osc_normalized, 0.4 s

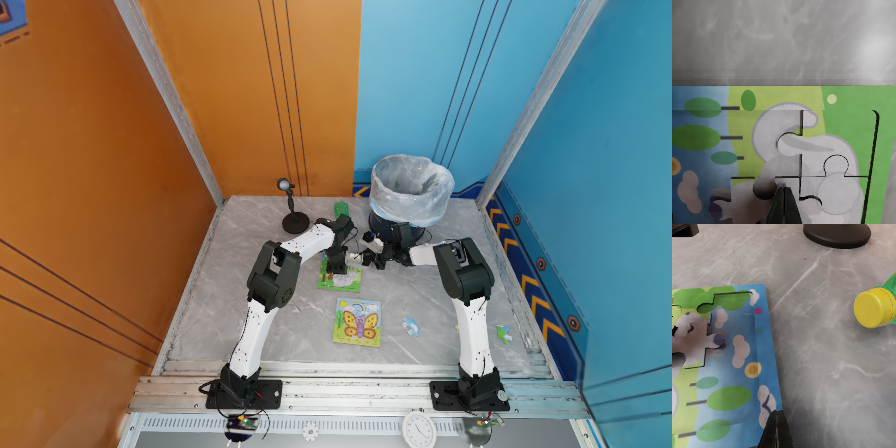R 452 -39 17, 23 83 -50, 96 -26 1, 0. L 378 35 20, -4 -22 -97, -99 11 1, 0. Camera -122 48 897, 64 1 -77, 1 -100 -1

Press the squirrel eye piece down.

[0.004, 0.000, 0.000, 0.000, 0.000, 0.000, 1.00, 0.073, -0.064, 0.296, -0.107, -0.139, 0.000, 1.00]
